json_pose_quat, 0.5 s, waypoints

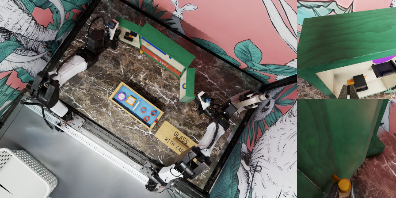R 456 -240 137, 31 87 -38, 94 -34 -1, 16. L 526 273 176, 89 -8 -44, -9 -100 0, 5. Camera 203 -116 1229, 10 7 -99, 53 -85 0
{"right": {"position": [0.456, -0.240, 0.137], "rotation": [0.324, -0.682, -0.472, -0.454], "gripper": 0.016}, "left": {"position": [0.526, 0.273, 0.176], "rotation": [0.025, 0.848, -0.038, 0.529], "gripper": 0.005}}

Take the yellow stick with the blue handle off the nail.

{"right": {"rotation": [0.324, -0.683, -0.472, -0.454], "gripper": 0.012}, "left": {"position": [0.490, 0.200, 0.179], "rotation": [0.090, 0.818, -0.111, 0.557], "gripper": 0.009}}
